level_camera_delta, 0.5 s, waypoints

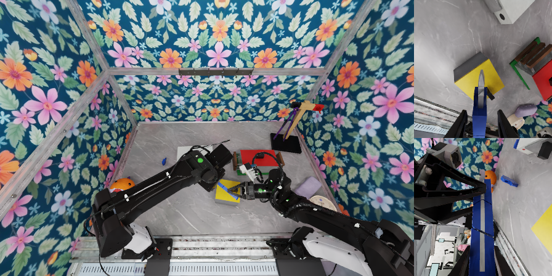R 99 621 226, -98 18 8, 20 94 28, 26. L 34 613 271, 23 94 25, 61 -34 72, 37. Camera 804, 0 77 63, 100 0 0

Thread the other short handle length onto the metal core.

R499497497501498501474 L482487505500500502501
